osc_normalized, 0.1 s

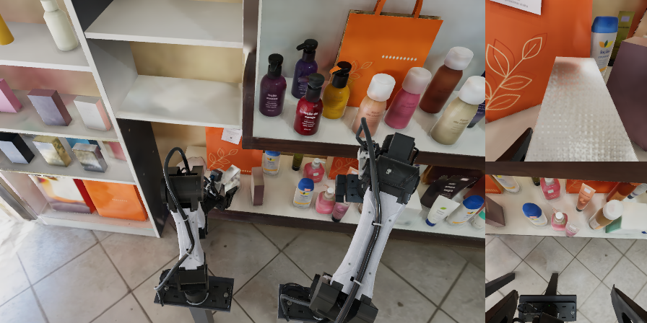R 191 -225 312, 49 -2 -87, 1 -100 3, 92. L 364 140 57, 86 -47 -20, -48 -88 2, 63. Camera -287 19 955, 65 7 -76, 11 -99 1

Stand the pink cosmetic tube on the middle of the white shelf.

[0.000, 0.000, 0.000, 0.000, 0.000, 0.000, -1.00, -0.047, 0.022, 0.002, 0.001, 0.010, -0.001, -0.37]
